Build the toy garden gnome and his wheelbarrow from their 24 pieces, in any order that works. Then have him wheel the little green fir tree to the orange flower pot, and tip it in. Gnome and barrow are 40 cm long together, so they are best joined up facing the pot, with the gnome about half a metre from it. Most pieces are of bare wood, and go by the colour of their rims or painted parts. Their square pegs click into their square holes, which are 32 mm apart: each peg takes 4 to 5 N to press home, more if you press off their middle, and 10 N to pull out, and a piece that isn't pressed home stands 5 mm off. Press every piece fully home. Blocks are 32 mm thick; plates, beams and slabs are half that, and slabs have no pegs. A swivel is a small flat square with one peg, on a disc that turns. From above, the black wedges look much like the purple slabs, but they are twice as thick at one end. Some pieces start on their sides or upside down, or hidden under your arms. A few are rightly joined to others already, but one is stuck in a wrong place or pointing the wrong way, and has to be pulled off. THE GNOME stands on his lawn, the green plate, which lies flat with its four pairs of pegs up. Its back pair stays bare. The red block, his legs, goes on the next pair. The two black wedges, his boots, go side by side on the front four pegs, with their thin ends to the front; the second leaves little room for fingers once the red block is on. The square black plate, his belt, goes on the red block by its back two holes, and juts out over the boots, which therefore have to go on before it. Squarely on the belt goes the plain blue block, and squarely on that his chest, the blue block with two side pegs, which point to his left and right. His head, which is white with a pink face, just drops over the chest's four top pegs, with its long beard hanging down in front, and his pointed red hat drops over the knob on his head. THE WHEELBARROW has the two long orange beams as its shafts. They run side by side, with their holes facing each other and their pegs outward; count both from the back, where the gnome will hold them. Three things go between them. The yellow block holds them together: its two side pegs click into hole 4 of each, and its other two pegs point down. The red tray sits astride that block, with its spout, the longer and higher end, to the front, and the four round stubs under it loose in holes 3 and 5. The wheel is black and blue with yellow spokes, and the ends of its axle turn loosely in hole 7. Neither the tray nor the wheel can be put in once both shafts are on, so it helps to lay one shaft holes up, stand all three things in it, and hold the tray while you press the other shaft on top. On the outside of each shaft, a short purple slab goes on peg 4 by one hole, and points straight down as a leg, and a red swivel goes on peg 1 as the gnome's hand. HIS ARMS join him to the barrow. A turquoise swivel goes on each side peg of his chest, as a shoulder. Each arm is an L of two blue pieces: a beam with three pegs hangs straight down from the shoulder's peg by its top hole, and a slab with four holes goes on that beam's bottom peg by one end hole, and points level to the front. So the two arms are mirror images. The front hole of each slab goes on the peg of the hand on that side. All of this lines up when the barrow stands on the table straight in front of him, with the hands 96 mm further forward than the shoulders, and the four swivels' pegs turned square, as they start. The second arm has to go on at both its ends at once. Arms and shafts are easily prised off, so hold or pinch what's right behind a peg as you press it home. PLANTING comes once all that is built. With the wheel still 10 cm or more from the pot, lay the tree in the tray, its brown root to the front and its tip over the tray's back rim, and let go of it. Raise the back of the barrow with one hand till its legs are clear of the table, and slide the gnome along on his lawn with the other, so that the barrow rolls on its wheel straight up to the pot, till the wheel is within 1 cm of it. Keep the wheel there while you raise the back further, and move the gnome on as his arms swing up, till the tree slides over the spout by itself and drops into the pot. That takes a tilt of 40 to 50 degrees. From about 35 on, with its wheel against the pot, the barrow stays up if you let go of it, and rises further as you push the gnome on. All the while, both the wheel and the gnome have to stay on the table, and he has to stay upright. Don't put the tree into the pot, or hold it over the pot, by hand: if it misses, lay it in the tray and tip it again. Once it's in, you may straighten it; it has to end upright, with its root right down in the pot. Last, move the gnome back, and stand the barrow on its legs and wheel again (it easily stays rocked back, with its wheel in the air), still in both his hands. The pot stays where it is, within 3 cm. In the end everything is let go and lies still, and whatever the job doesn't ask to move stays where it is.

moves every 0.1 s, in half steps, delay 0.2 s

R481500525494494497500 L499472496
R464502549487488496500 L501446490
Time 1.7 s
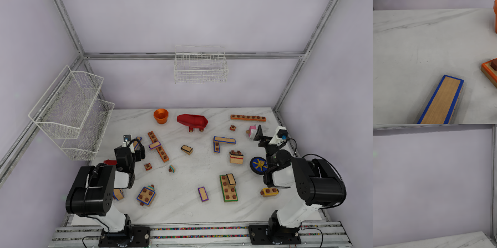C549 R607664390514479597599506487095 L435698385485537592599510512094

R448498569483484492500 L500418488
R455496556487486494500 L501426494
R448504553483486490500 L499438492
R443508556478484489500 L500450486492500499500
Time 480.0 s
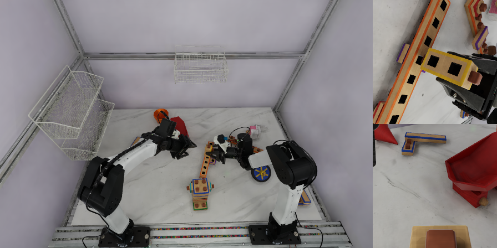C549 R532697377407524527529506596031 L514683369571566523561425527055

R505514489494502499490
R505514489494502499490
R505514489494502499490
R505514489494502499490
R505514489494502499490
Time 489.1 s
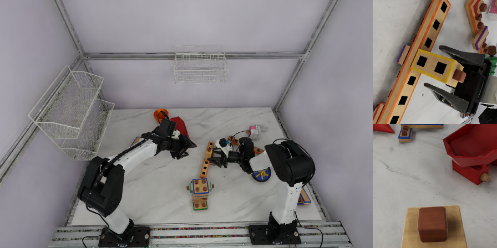C549 R537702375408528529533511594056 L514683369571566523561425527055

R538458515470516488493
R537474521464520485493
R541482523461526483500
R549484524461530481500
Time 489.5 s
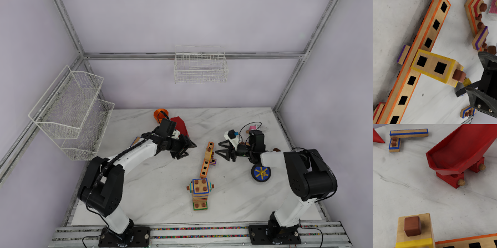C549 R545692378412533534540516590051 L514683369571566523561425527055

R553484517461532481500
R554484515461532479500
R558484509461532479500
R559484504461532479500
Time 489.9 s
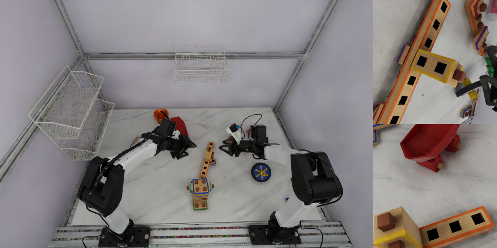C549 R552691382420547538554527580049 L514683369571566523561425527055

R562486494461532479500
R563484490463532479500
R564484482463532477500
R566482477463530477500
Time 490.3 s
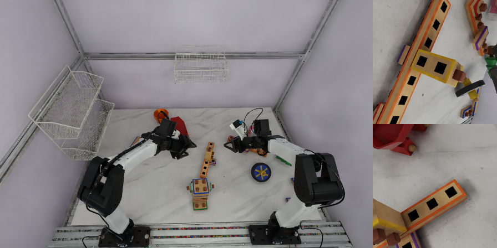C549 R559692384432563539569534564049 L514683369571566523561425527055

R567480471465530476500
R568478465464530474500
R569480457462530475500
R569478453462528475500
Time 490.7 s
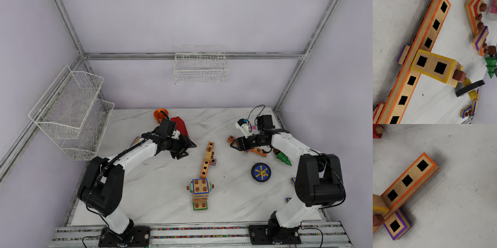C549 R568692382446577535581536546049 L514683369571566523561425527055

R572476446464528472500
R571476438464526472500
R572478430462526471500
R571474426462526471500
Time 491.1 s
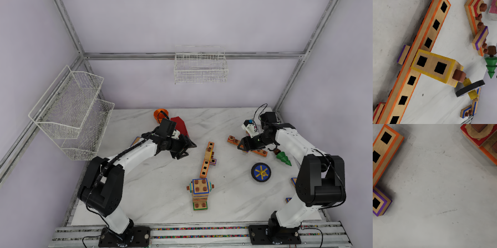C549 R579692376463590524592531526049 L514683369571566523561425527055

R573470422462524471500
R572470416462524471500
R569472410464522470500
R563474411466520470500
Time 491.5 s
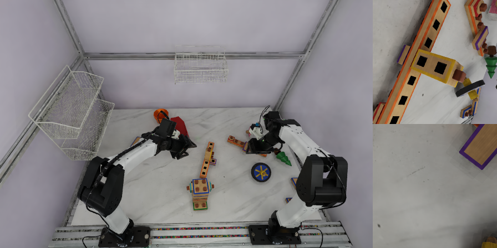C549 R588691368477596512597522512049 L514683369571566523561425527055

R549472425473514475500
R542480436477512481500
R536484447482510484500
R530486454486508486500
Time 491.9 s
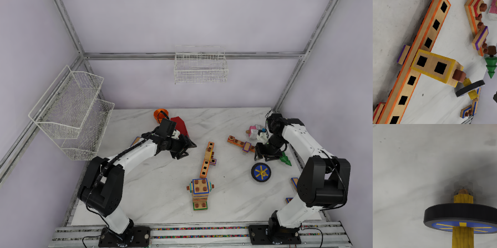C549 R596691359490599498599510501049 L514683369571566523561425527055

R523494459489506489500
R515500462491504493500
R512502466491504495500
R511500472496502497500
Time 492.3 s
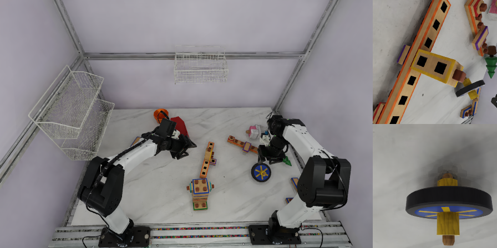C549 R599692355495600493600504497049 L514683369571566523561425527055

R511498478498502496500
R512500480
R510496483499502496500
R508492485
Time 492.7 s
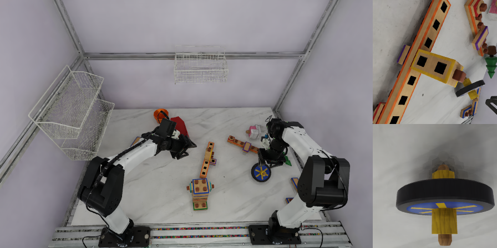C549 R600695352497599489600503496049 L514683369571566523561425527055

R507486489
R507484489
R504484487
R504484487
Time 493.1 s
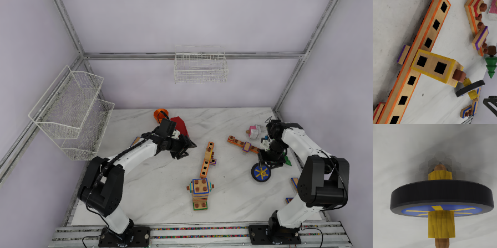C549 R600696352498599489600502496049 L514683369571566523561425527055

R504484487
R504484487
R504484485
R504484485
R504486485
R504488485
R504490485
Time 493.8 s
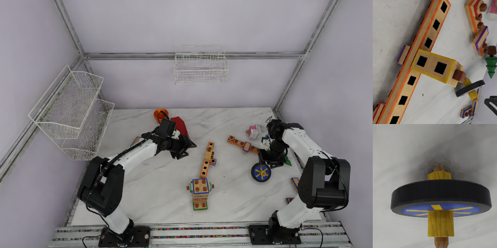C549 R600695352498600490600502496049 L514683369571566523561425527055

R502492486
R502492488
R502492488
R502492488
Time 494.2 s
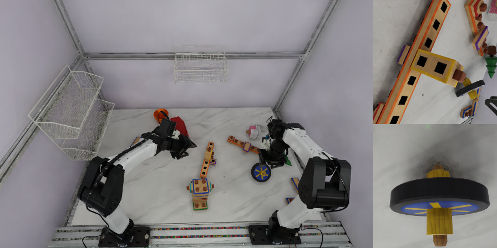C549 R601695352498600490600501496049 L514683369571566523561425527055

R502492488
R500492488
R501494490
R501496494
R501498496
hold
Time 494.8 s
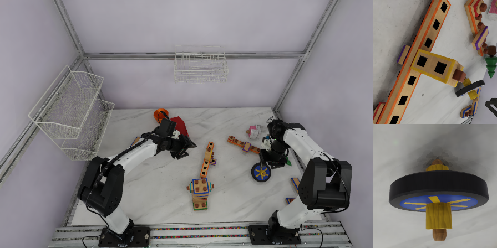C549 R601694351498599490600501495049 L514683369571566523561425527055

hold
hold
hold
hold
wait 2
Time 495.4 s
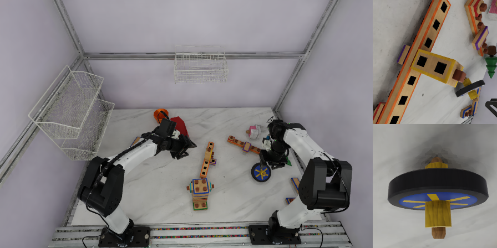C549 R601694350498599489600501495049 L514683369571566523561425527055

R500520500
R500538498502498502500
R500546498
R499544506506498503500
R496536517508496503500
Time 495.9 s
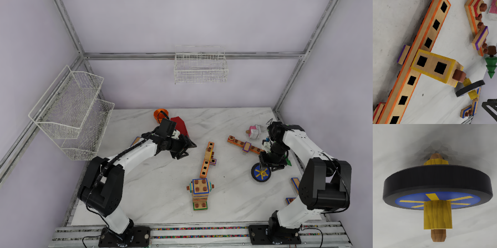C549 R601697348498599487600501495049 L514683369571566523561425527055

R494532517508496503500
R494530517508496501500
R494524515506496501500
R496522513504496501500
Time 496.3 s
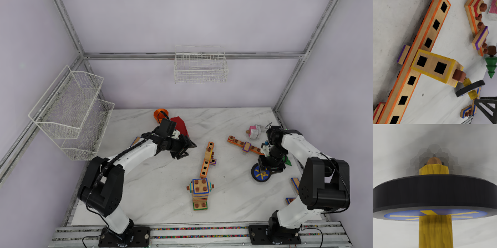C549 R601703348498599488600501495049 L514683369571566523561425527055

R496522513
R495526509
R495530507
R495526507
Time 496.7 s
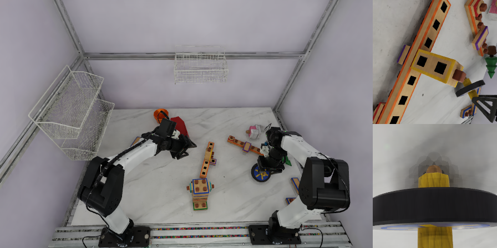C549 R601704348498599490600501495049 L514683369571566523561425527055

R495520509
R495518509
R495516507
R495516507
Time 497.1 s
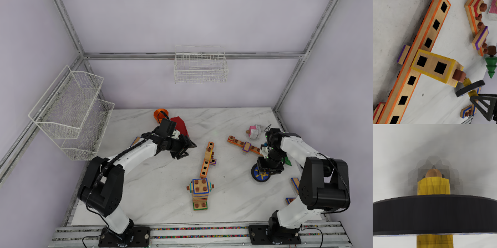C549 R601706348498600491600501495049 L514683369571566523561425527055

R495516505
R495516505
R495516505
R497516504
R497516504
R496514502
R496510502
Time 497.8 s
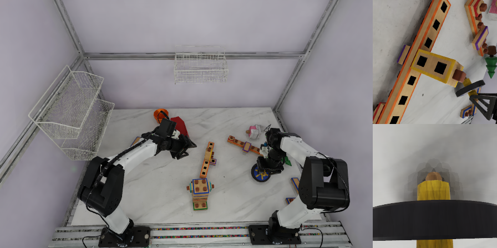C549 R601706349498600491600501495049 L514683369571566523561425527055

R496510502
R496508502
R496510502
R496510502
R496508502
R496508502
R496510502
R496510502
R496510502
R496510502
R496508502
R496508502
R496504501
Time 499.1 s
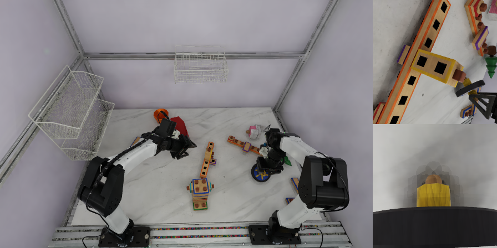C549 R601707349498600490600501495049 L514683369571566523561425527055

R496502501
R496502501
R496502501
R496502501
R496502501
R496502501
R496502501
R496502501
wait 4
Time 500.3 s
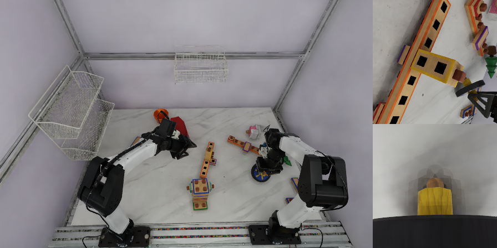C549 R601708349498599490600502496049 L514683369571566523561425527055

R500500500500500500460
R500500500500500500460
R500500500500500500471
R500500500500500500477
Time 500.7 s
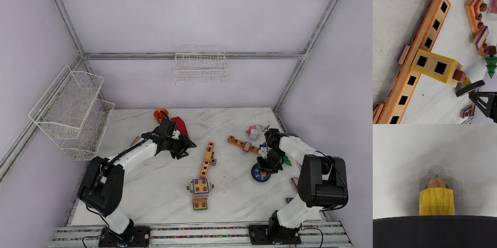C549 R601708349498599490600502496027 L514683369571566523561425527055

R500500500500500500477
R500500500500500500477
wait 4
R500486500
R500472502
R495446507500504502490
R490422513502508504490
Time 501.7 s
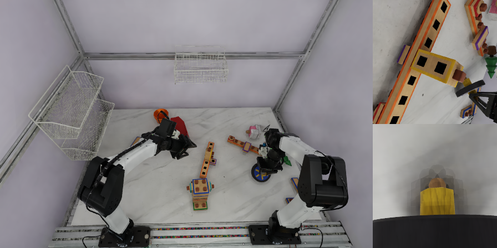C549 R601708349498599490600502496025 L514683369571566523561425527055

R476426533505524507490
R463442543504538512490
R454460548502548516490
R450474553498554518490
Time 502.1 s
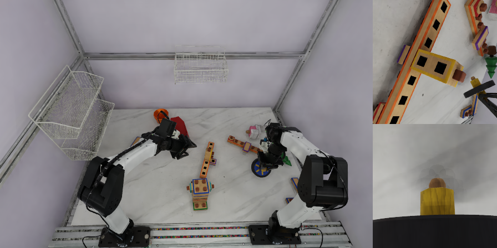C549 R599700353495600492600504493025 L514683369571566523561425527055

R449480555496558519490
R447476559497560521490
R445474559497560521490
R443474560495558523490
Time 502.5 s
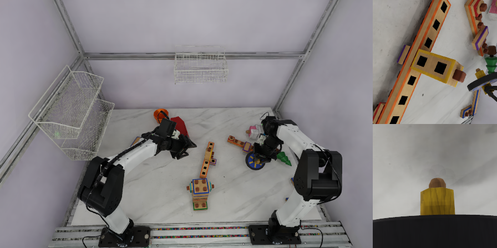C549 R592698361486599494595512471025 L514683369571566523561425527055

R441474560493558523490
R441476560491558523490
R441474560489558524490
R439474558489556524490
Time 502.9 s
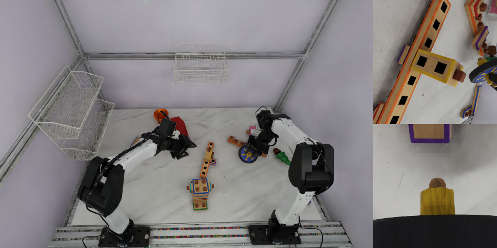C549 R583696370475597496583520448025 L514683369571566523561425527055

R439472558487556524490
R437474557485554526490
R437474557483554526490
R436474555481552527490
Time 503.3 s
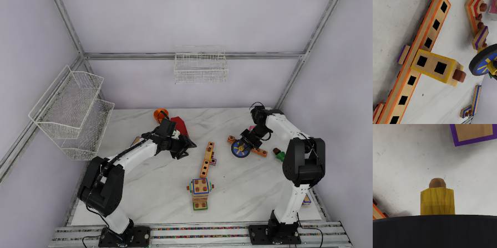C549 R574695378464593497566523428025 L514683369571566523561425527055

R434472555479552527490
R434470553477550527490
R434470551475550527490
R434472549473548528490
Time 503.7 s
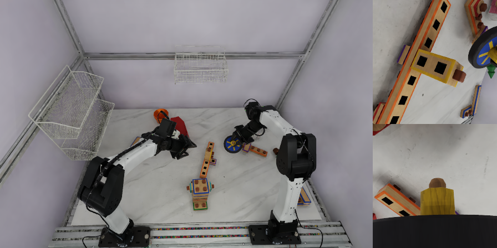C549 R565694385454589497545521413025 L514683369571566523561425527055

R433472545471546528490
R431472543469544528490
R433472541469542526490
R438470536469540526490
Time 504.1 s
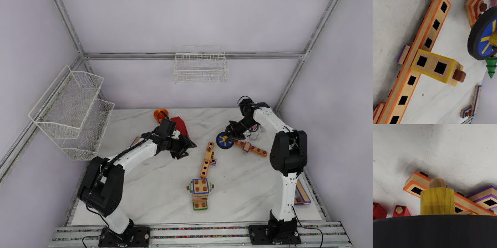C549 R555692391444582497524513404025 L514683369571566523561425527055

R451472528475532521490
R461480523478528519490
R465484523482522516490
R468488520484520514490
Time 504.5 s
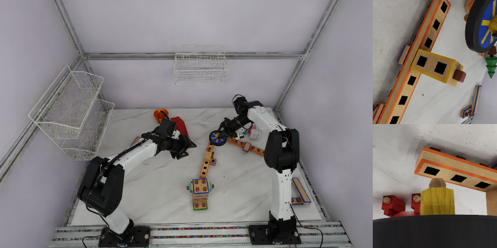C549 R546691395435576495507500400025 L514683369571566523561425527055

R474492517489514511490
R482496514493512509490
R488498514497508508490
R489504511497508506490
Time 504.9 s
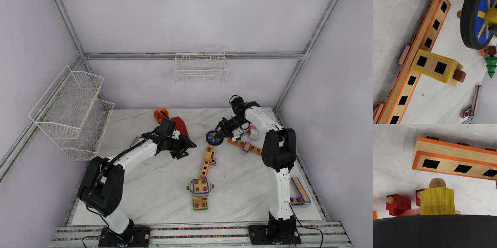C549 R543692396432573494500492400025 L514683369571566523561425527055

R491512507495506507490
R493510505495506505490
R493506505497504504490
R492500503497504504490
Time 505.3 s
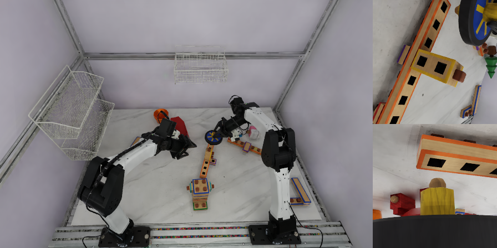C549 R542693397431572496498492400025 L514683369571566523561425527055

R494496503497502504490
R494496503497502504490
R496496502497502504490
R496494502
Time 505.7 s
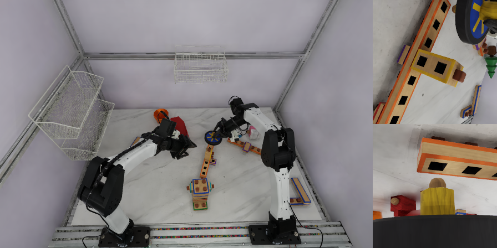C549 R541694397430572496497492400025 L514683369571566523561425527055

R496492502
R496492502
R496492502
R496494502
R498494502
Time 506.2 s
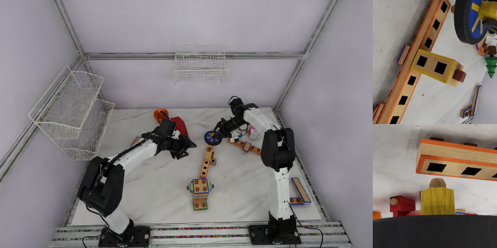C549 R541694397430571495497491400025 L514683369571566523561425527055

R499496504
R501496504
R501496504
R501494504
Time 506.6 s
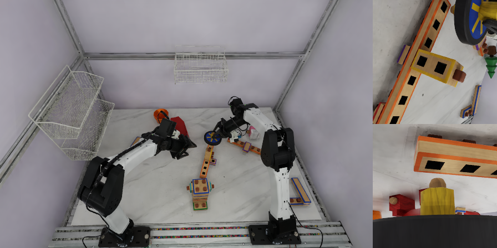C549 R541694397429571495497490401025 L514683369571566523561425527055

R501494504
R501494504
R501494504
R501494504
R501494504
R501494504
R501494504
R501496504
R500498502
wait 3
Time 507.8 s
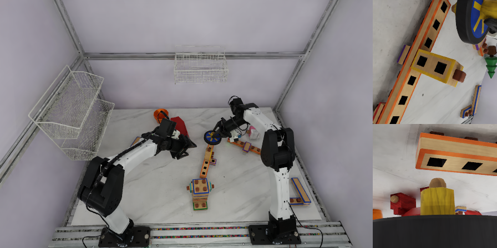C549 R541693398429570495497490401025 L514683369571566523561425527055

R500506500
R500512500
R498518500
R498522498502500502490
R498526496
R499522496
R498508500
R498504500
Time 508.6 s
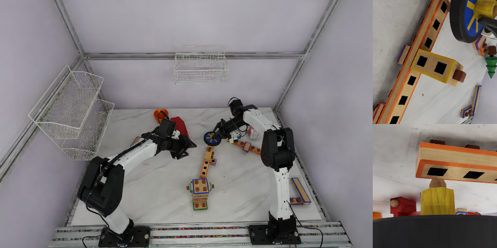C549 R541696398429570496497490401025 L514683369571566523561425527055

R500504498
R499506496
R499506496
R499506496
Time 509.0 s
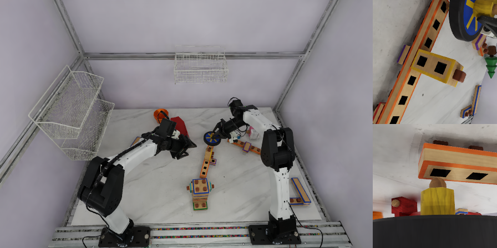C549 R540696398429570496497491400025 L514683369571566523561425527055

R499506496
R499506496
R499506494
R499506496
R499506496
R499506494
R499506494
R499506494
R499506494
R499506494
R499502496
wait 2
R500506498
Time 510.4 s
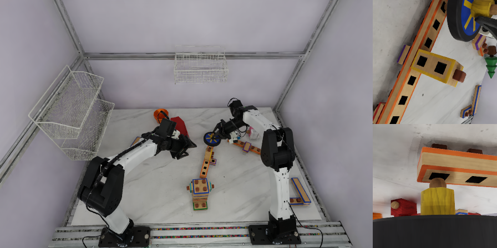C549 R541697398429570496497491400025 L514683369571566523561425527055

R499512496
R499516496
R500514498
R498506500
R498504500
R500504498
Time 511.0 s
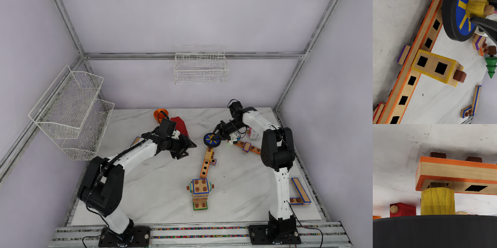C549 R541699397429570496497491400025 L514683369571566523561425527055

R500504498
R500504498
hold
hold
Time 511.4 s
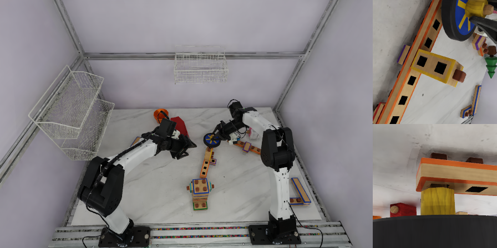C549 R541699397428570496497491400025 L514683369571566523561425527055

hold
R500504500
R502508498
R502506498
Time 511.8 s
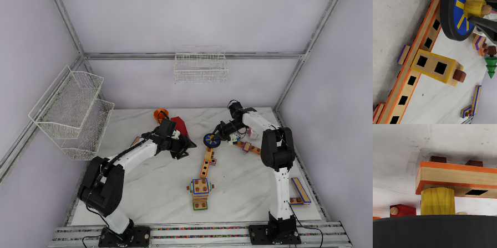C549 R541700397428570496497491400025 L514683369571566523561425527055

R502504498
R502504498
R502504498
R502504498
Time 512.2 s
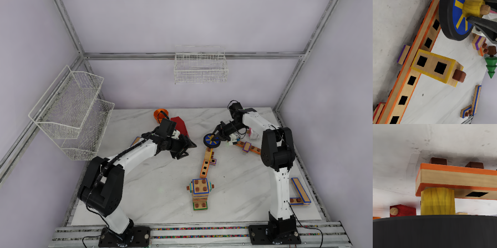C549 R541700397428569496497491400025 L514683369571566523561425527055

R502504498
R502504498
R502504498
R502504498499500496525 L504502530504496514473
R502504498499500496525 L506504560508492527473
R502504500499500496521 L505504558507492525486
